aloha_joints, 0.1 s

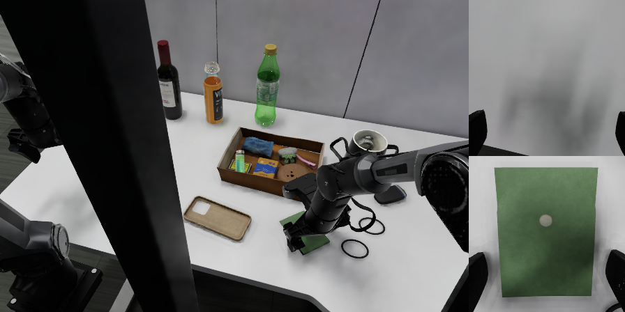R joints 35 104 -45 -1 30 -8, 246 -132 18, 11 10 -99, 67 -74 0, 89. L joints 28 74 -44 -2 53 17, 211 422 131, 15 8 -99, 23 -97 -4, 99. Camera -183 -91 653, 68 20 -70, 29 -96 0
[0.493, 1.299, -0.768, -0.029, 0.928, 0.302, 1.00, 0.617, 1.809, -0.789, -0.010, 0.516, -0.142, 0.90]

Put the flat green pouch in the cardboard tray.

[0.493, 1.299, -0.768, -0.029, 0.928, 0.302, 1.00, 0.618, 1.826, -0.782, -0.007, 0.484, -0.146, 0.88]
